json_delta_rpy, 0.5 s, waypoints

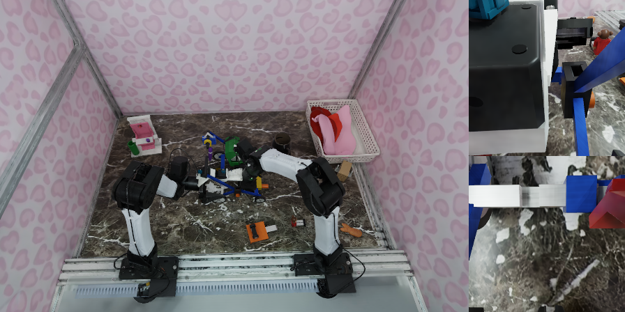R 300 -26 46, 1 31 -95, 100 -2 0, 7. L 290 51 73, -1 -98 -19, -100 1 0, 87. Camera -178 11 986, 55 -1 -83, -2 -100 0

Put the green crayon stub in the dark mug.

{"right": {"position": {"x": -0.5, "y": -9.6, "z": 29.0}, "rotation": {"roll": 0.1, "pitch": 0.0, "yaw": -0.4}, "grip": 0.00}, "left": {"rotation": {"roll": 0.0, "pitch": 0.1, "yaw": 0.0}, "grip": 0.90}}
